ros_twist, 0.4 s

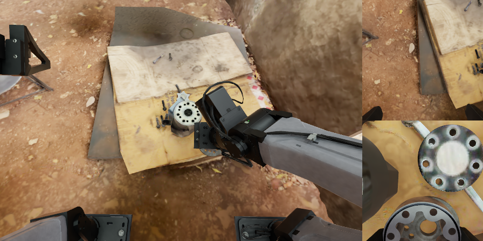R 250 -82 51, 38 10 -92, 0 -99 -10, 76. L 274 285 321, 48 0 -88, 1 -100 0, 92. Camera 56 0 547, 44 2 -90, 1 -100 -1

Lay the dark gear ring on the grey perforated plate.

right_twist: {linear: {x: 0.001, y: 0.002, z: 0.000}, angular: {x: -0.01, y: 0.01, z: 0.00}}
right_gripper: {position: 0.063}
left_twist: {linear: {x: 0.000, y: 0.000, z: 0.000}, angular: {x: 0.00, y: 0.00, z: 0.00}}
left_gripper: {position: 0.092}
